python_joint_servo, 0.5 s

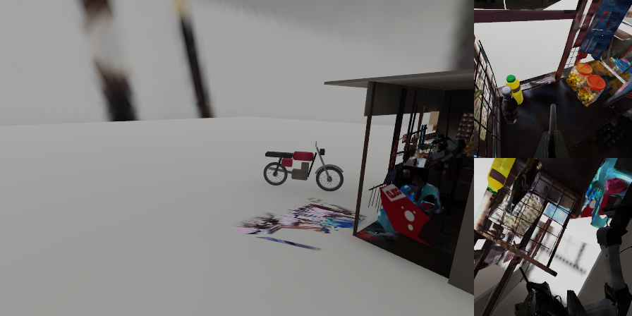R joints -2 89 79 -85 -69 56, 262 -81 265, 0 94 -35, -87 -17 -46, 29. L joints 1 49 86 -63 15 -3, 221 192 406, 87 -24 -43, -19 -97 16, 6. Camera -2435 4673 1053, 92 -32 -22, -33 -95 0
right.servo_j([-0.033, 1.557, 1.387, -1.479, -1.208, 0.969])
right.gripper.move(0.029)
left.servo_j([0.026, 0.860, 1.499, -1.100, 0.263, -0.052])
left.gripper.move(0.006)

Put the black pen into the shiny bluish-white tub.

right.servo_j([-0.040, 1.577, 1.397, -1.501, -1.219, 0.956])
right.gripper.move(0.030)
left.servo_j([0.560, 0.986, 1.733, -1.246, 0.664, 0.280])
left.gripper.move(0.000)
